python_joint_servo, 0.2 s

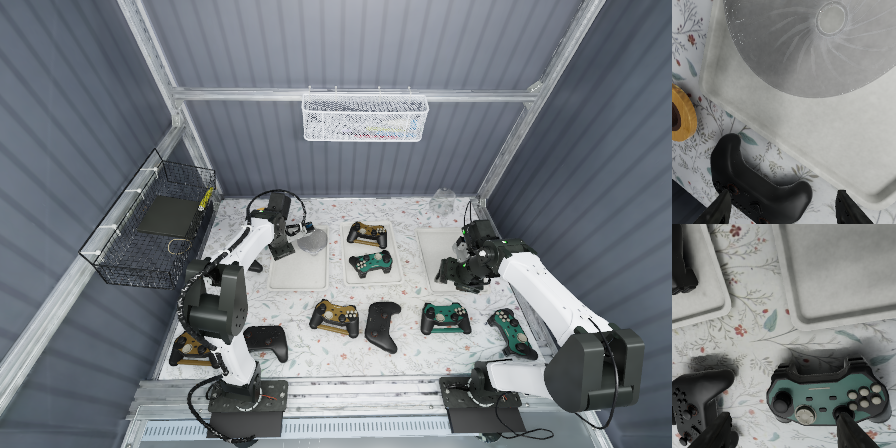R joints 5 75 59 -60 -9 21, 259 -254 143, 22 18 -96, -23 -94 -23, 62. L joints -10 103 80 -46 -7 56, 412 252 125, 38 7 -92, -83 -41 -37, 62. Camera -118 78 867, 64 -1 -77, -2 -100 0
right.servo_j([0.084, 1.316, 1.038, -1.050, -0.155, 0.365])
right.gripper.move(0.062)
left.servo_j([-0.181, 1.790, 1.398, -0.801, -0.131, 0.981])
left.gripper.move(0.062)

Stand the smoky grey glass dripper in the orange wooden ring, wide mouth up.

right.servo_j([-0.039, 1.303, 0.990, -1.165, -0.180, 0.123])
right.gripper.move(0.070)
left.servo_j([-0.202, 1.730, 1.355, -0.751, -0.083, 1.088])
left.gripper.move(0.055)
